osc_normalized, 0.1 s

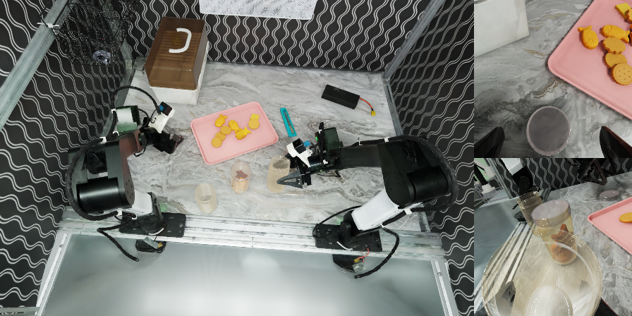R 171 -80 96, -22 95 -24, 94 14 -31, 64. L 312 298 74, 63 -39 -67, -52 -86 1, 93. Camera -199 42 856, 48 2 -88, 7 -100 2

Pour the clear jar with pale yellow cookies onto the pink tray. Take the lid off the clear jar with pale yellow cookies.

[-0.011, -0.005, -0.037, 0.003, -0.025, 0.008, 0.00, -0.001, 0.000, -0.003, 0.000, 0.000, 0.000, -0.99]
